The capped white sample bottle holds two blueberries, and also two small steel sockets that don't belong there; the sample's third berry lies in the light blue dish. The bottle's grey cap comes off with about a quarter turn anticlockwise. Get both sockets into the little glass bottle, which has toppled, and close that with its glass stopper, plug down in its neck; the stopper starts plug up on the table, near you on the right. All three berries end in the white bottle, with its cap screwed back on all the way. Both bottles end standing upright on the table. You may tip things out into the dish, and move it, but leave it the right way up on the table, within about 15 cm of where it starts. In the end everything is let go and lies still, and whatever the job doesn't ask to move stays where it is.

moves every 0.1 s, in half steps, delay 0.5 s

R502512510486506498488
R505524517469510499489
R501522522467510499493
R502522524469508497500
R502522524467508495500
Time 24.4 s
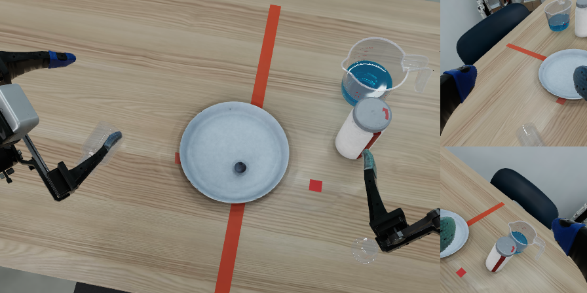C567 R546600296468519593585463537091e565579197 L466612311578520559551533421093e410575238

R502520526467510495500
R502516528469510497500
R502518528469508497500
R507518529469510495500
R509520529467512495500
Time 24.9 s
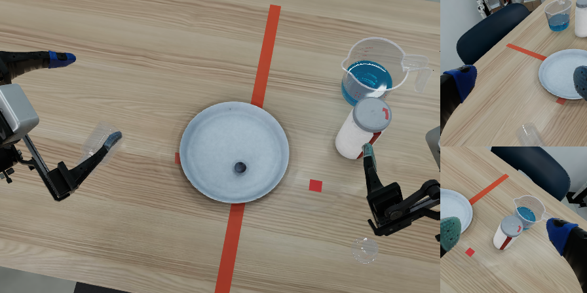C567 R547608300478548585589475538083e567583204 L466612311578520559551533421093e410575238

R507520529469512497500
R505520530469512499500
R504522528467512499500
R505520530467512499500
R505522530467512499500
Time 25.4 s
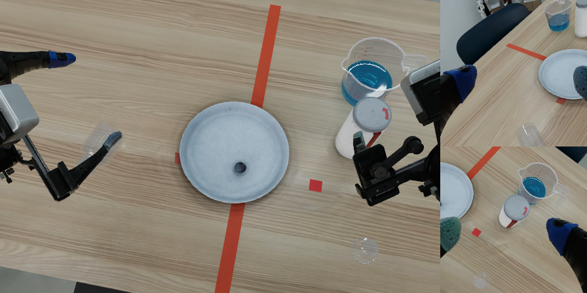C567 R548614304486571569592483536083e569587218 L466612311578520559551533421093e410575238

R504522528467512499500
R504524526465512497500e498478579
R504522528465512497500e500470579
R511510519479508495500
R509508517484508498500
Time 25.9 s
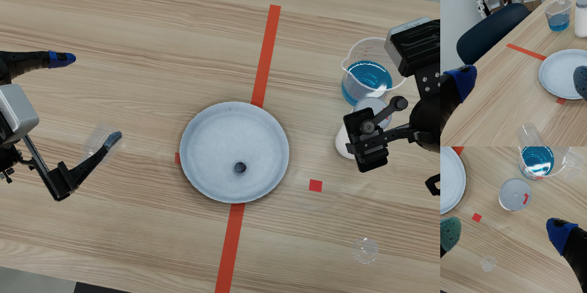C567 R549622310494590543595492530083e567590238 L466612311578520559551533421093e410575238

R506516513478508499500
R504516516477508497500e497472547
R502506512488504498500e509470531
R511504508491504495500
R513508508490506498500
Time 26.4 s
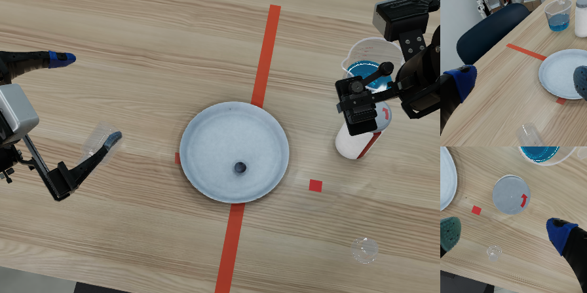C567 R550626314498597523597497523083e566586252 L466612311578520559551533421093e410575238

R509512509486508498500
R503510510484506498500e491474536
R503508510486504498500e495470533
R509502509493504497500
R507500505
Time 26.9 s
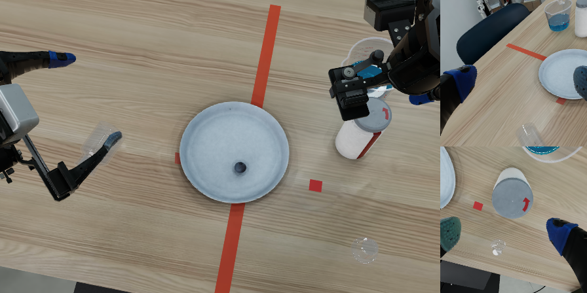C567 R551630316500600508598499518083e564582260 L466612311578520559551533421093e410575238

hold
hold
hold
hold
hold
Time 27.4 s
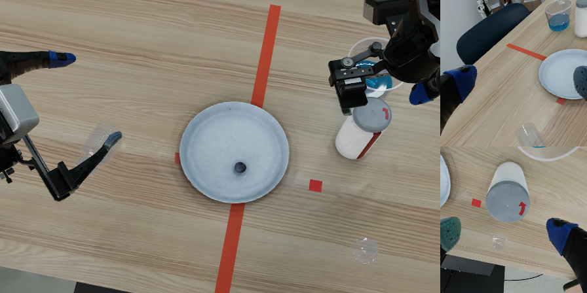C567 R551631317500600500599500516083e562578265 L466612311578520559551533421093e410575238

hold
R503520504500500500491
R505542505500500500491
R502550500500500498495
R497548494
R497532492
R497514492e500496502
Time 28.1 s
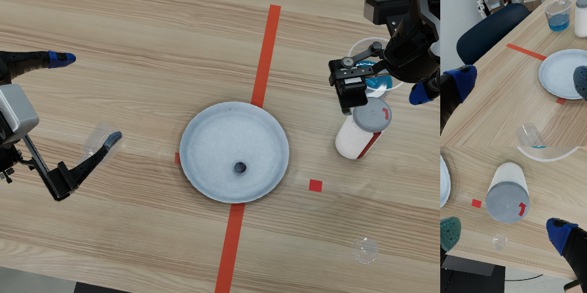C567 R551633318499600501599500516077e561579265 L466612311578520559551533421093e410575238

R499504496498498500460e505494503
R504500499500498498460
R506498501500500498464
R504500499500500500475
R502500500500500500475
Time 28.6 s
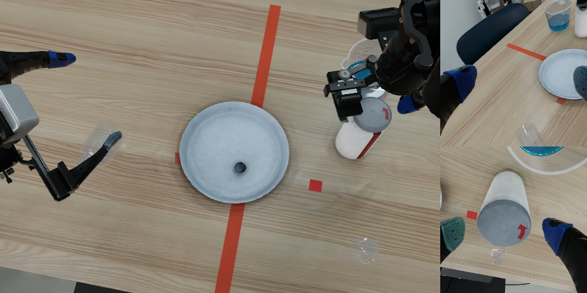C567 R550641318499600500599501516068e560580266 L466612311578520559551533421093e410575238

R502500500500500500475
R500474500507506509490 L518518499505508507500
R496450501515512518490 L538536498510516513500
R483452493520514523490 L551544502513522516500
R467470483520514523490 L558540507515524516500
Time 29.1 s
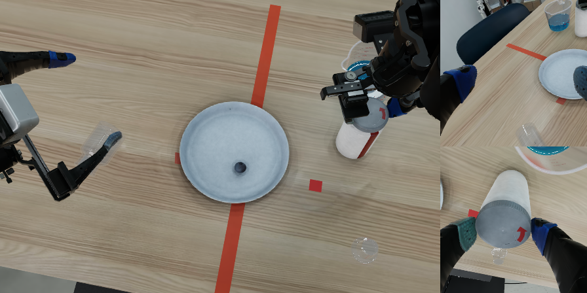C567 R550641318499600500599501517051e561580264 L466612311578520559551533421093e411576238

R475492480510508515490 L538518510511514508500
R466498479512508514490e523504466 L540520510511514506500
R450496477517514520490e522510456 L547536505514520514500
R466500477510506511490 L539526504509514509500
R462506474508506515490 L542520508511514506500
R446498478517512522490 L549536505514520514500
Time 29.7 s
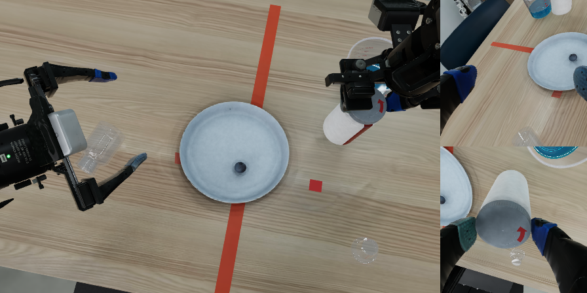C567 R544632317483597516598517507051e567581257 L476624310584528547531547417093e415582243

R458502476510508515490 L539526504510514511500
R455504472508508515490 L542520508509514509500
R446498480517512520490 L548536507512520514500
R456500478511506517490 L539526506509516509500
R462504474506506515490 L524500509506506499500
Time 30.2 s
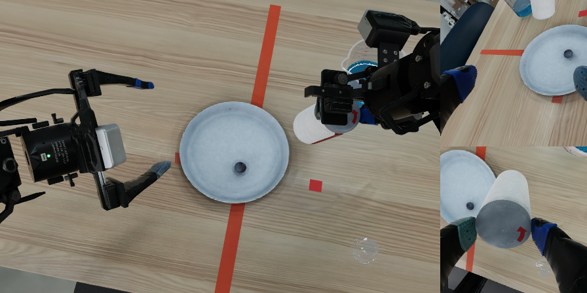C567 R532631312470591530595531501051e569585248 L485633309586536536511556418093e421588249

R459498484513510516490 L507494507
R452500479511508517490 L503498504
R469502483504504512490e477522471
R476500488505504509490e478520473 L502498502
R476498491507506509490
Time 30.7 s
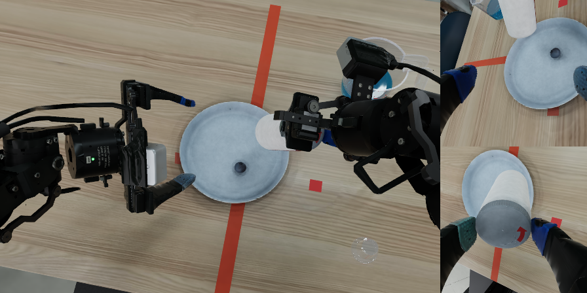C567 R523631309463582543591542498051e568590240 L492639310587539529499560420093e426591253

R474500486505504509490 L502498502
R480498491505504507490
R483498493505504505490
R483498495505504505490
R483498493505504507490
